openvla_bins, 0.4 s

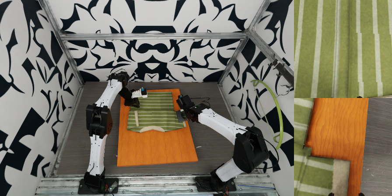R 226 104 911, 8 13 99, 96 -26 -4, 25. L -57 43 929, 54 57 62, 1 73 -68, 25. Camera 897, 1 -62 -78

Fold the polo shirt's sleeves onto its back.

129 129 129 127 128 128 38 128 128 128 128 128 128 68
